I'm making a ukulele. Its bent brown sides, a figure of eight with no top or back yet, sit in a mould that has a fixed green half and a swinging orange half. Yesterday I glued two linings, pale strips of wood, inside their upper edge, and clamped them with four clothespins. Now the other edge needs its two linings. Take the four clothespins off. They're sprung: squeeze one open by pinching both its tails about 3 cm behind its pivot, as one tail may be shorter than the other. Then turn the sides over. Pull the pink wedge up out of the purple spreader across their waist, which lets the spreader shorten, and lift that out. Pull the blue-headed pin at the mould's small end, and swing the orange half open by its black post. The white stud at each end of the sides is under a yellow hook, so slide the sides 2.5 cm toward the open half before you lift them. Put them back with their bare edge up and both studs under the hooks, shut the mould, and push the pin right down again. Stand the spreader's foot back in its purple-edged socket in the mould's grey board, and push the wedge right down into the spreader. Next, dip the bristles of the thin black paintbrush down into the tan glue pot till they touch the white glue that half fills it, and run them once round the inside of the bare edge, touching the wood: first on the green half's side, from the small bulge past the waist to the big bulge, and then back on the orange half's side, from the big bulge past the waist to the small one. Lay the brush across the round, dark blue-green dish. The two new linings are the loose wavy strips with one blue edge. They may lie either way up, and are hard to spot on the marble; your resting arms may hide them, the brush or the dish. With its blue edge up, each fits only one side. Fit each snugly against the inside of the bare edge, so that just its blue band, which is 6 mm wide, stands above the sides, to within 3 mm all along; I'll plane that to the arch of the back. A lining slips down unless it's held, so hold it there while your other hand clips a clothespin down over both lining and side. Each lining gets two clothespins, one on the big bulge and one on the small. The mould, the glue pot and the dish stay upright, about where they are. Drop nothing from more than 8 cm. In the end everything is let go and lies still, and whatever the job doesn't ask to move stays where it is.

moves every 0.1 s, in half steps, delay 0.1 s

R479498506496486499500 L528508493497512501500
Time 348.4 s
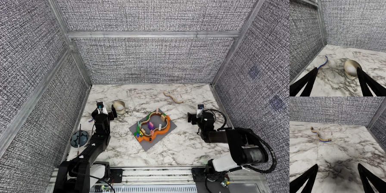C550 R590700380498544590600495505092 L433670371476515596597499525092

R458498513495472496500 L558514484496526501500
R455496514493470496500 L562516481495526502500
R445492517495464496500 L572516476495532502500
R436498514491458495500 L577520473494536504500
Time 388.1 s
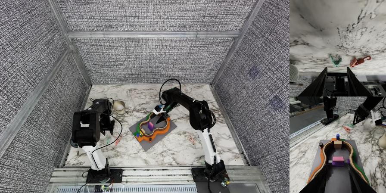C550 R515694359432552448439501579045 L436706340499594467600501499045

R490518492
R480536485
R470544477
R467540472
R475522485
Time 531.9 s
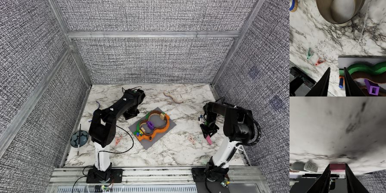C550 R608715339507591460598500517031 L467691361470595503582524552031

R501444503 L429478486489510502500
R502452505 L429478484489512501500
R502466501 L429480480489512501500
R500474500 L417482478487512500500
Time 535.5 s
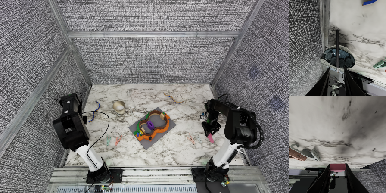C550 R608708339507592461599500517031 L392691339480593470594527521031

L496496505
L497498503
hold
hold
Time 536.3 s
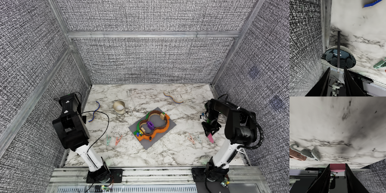C550 R608708339507592461599500517031 L392690339480593470594527521031

hold
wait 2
R475488511503488510490 L500518487
R452474524504474518490 L501538473
R431464535508462526490 L501552466
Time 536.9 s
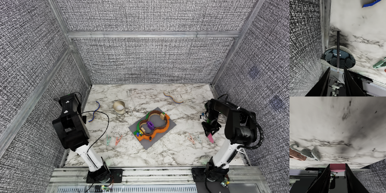C550 R607708340507592461598501520031 L392693338481593469594526521031

R417458544510454531490 L498548470
R413458538509452535490 L491532490511502506500
R411460531507452536490 L486524497513502506500
R410460528507452536490 L488510504512502508500
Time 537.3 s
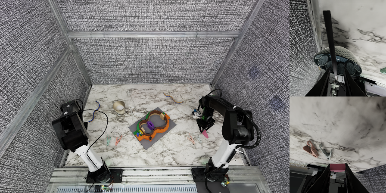C550 R596703346503595468590511542031 L392701333484593466595524521031

R408462528507452536490 L492502504510502508500
R407464525507452536490 L496494505508502507500
R406466523507452536490 L497492503507502504500
R404470520505452535490 L499492502507502504500
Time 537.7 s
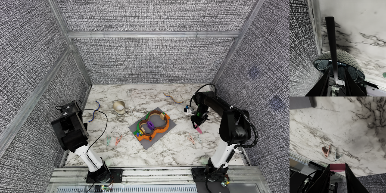C550 R584698351497596473575520563031 L391702333483593468595525521031

R402474519505450535490 L500492500507502504500
R401476517503450535490 L500492500505502504469
R400476514503450535490 L500496500503500503469
R401474512505450535490 L499500502499500502488
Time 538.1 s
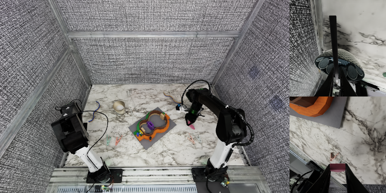C550 R571694355490597476555526579031 L391701333481594471594526521009

R399474510505450535490 L500502500500500500492
R409478507503454533490 L503472503503500499492
R416480505502458530490 L506442508507500498492
R423484503500462530490 L508414513513500500492
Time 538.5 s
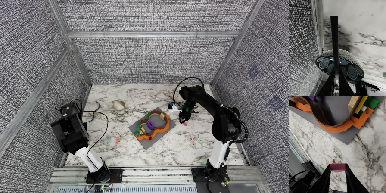C550 R559691357483596477532528591031 L391700333481594471594525521009

R417482501502460530490 L516410533528500497492
R408478502503456533490 L527422545538500494492
R399476499505452535490 L535440552544502490492
R397476498506450538490 L537450564549504487492
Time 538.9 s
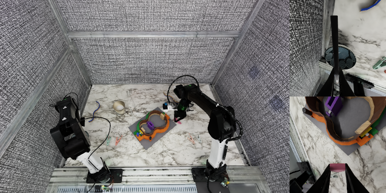C550 R548688359477594476511527596031 L393687338481597488594522526009

R398478495506450538490 L536454574554508489492
R400478491504450537490 L535452582558508490492
R398478490504450537490 L535454584560512491492
R396478488504450537490 L537458583558514490492
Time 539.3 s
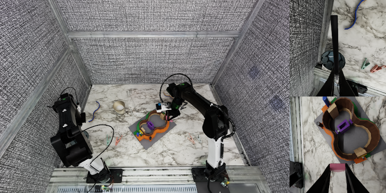C550 R535686360469592475484521596031 L397680346484598513595512528009

R398478482504450537490 L537458583558516490492
R401480481504450537490 L537454584560518491492
R402480477506450538490 L537450584562520492492
R403482475503450539490 L538446585563522494492
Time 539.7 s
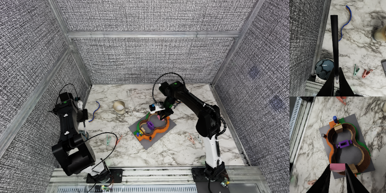C550 R521684359463588472459512591031 L402675354489592538597501524009

R410494473502454537490 L541442584563524494492
R414506475503458535490 L541438584563528496492
R437524474500470525490 L540434581563528496492
R451536483499480521490 L541432578564530499492
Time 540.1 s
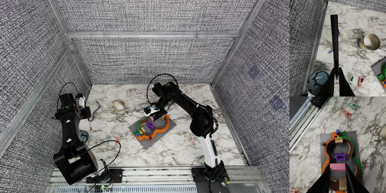C550 R511685356459585466441504581031 L408670362496579561599494514009

R465534490499488516490 L545430573564532499492
R473532493498492512490 L548428569565534501492
R474516495498494512490 L549426567564536503492
R476508496498496512490 L549426561562536504492
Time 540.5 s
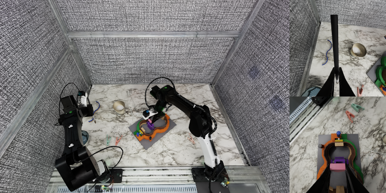C550 R509689356458584465439502579031 L414666369506563578600490500009

R479504495496496511490 L536434548551530505492
R480504491495496509490 L536436542549528506492
R480502491495496509490 L536442538546528507492
R480502491495496509490 L538446532544528507492
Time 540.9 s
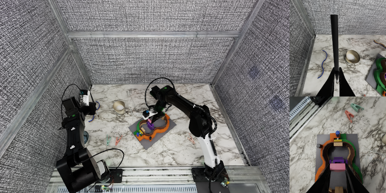C550 R509690356457584466438501579031 L418662374515548587599492488009

R482502492496496507490 L529450527538522507492
R487504494496498505490 L528454524533522507492
R492502497 L526458522533520507492
R496498501 L530464519533522507492
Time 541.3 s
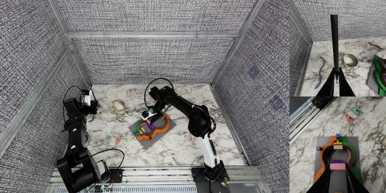C550 R506690355455581463437501578031 L421660376521538590598495480009

L530468517532522507492
L530466517533522507492
L524464517529518508492
L518468515523514506492
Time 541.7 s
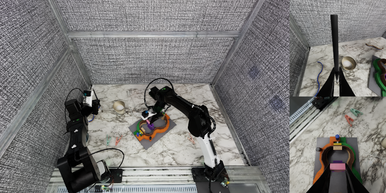C550 R506690355455581463437501578031 L424660377526530592596498473009

L513472513517510506492
L511476510513508505492
L511482510511508504492
L509482510509508503492
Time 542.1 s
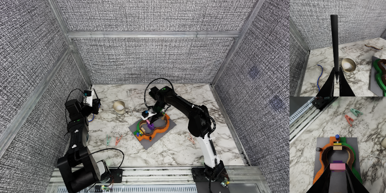C550 R506690355455581463437501578031 L425658378527527592596500472009

L508486507509506503492
L504492506506504502492
L502496505
hold
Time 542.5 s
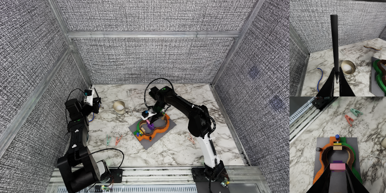C550 R506690355455581463437501578031 L426656379530523593595503469009

hold
hold
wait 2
R502502501499500502507
R502506501499498504500
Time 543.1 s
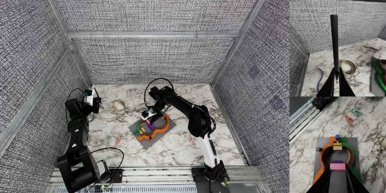C550 R506690355455581463437501578031 L426656379530524593595503469009

R503510499
R501514496
R500518494
R500516494
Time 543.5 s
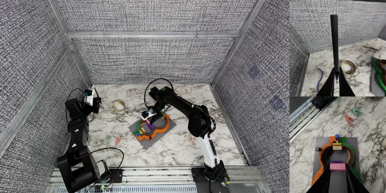C550 R506691355455581463437500578031 L426656379530524593595503469009

R498516493
R498516493
R498512493
R500508494
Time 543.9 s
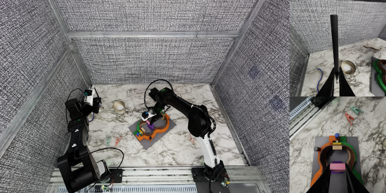C550 R506693355454581463437500578031 L426656379530524593595503469009

R500506494
R502506494
R502506494
R502506494
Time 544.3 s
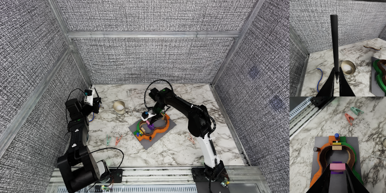C550 R506693355454581463437500578031 L426656379530524592595502469009

R504506495
R503502497
hold
hold
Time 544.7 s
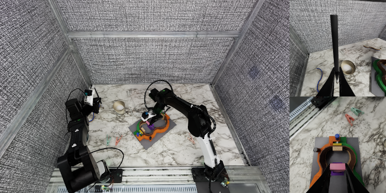C550 R506694354453580462437500577031 L426656379530524592595502469009

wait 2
R504502499494500504500
R506502502491500508500
R506502502487500513500
R508502503487500514500
R507504504484502516500
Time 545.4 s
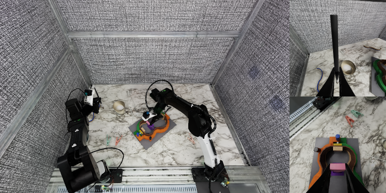C550 R506694355450577460436498577031 L426656379530524592595502469009

R507504504482502515500
R504504506482502515500
R506506506482502517500
R506508506482500515500
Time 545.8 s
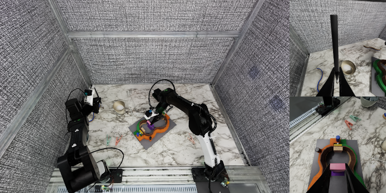C550 R507693355444570455436498577031 L426656379530524592595502469009

R504510506482500515500
R504512506482500515500
R504514506482500515500
R505514504483500513500
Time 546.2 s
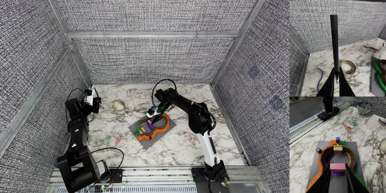C550 R508693356438561451437498577031 L426656379530524592595502469009

R504516506483500513500
R504518506483500511500
R506516506485500512500
R506514506485500514500
